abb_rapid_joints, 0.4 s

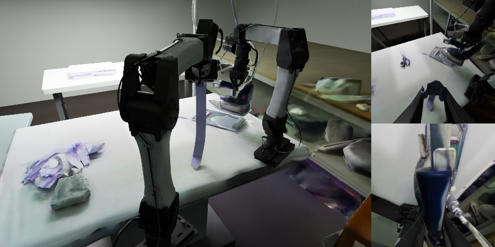R joints -16 84 84 -88 -1 -31, 237 -372 212, 3 2 -100, 26 -97 -1, 29. L joints -67 87 91 -41 -15 -14, 210 -79 327, 53 -61 -59, -74 -67 3, 37. Camera -316 541 580, 61 -63 -47, -72 -70 0
T_ROB_R: MoveAbsJ [-15.6,84.0,84.1,-88.4,-1.4,-30.8], vmax, fine, tool0;
T_ROB_R: g_MoveTo 29.0;
T_ROB_L: MoveAbsJ [-67.3,87.4,90.8,-40.7,-14.8,-13.6], vmax, fine, tool0;
T_ROB_L: g_MoveTo 37.1;

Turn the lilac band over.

T_ROB_R: g_MoveTo 0.0;
T_ROB_L: MoveAbsJ [-62.9,95.1,98.6,-23.8,16.1,5.0], vmax, fine, tool0;
T_ROB_L: g_MoveTo 0.0;
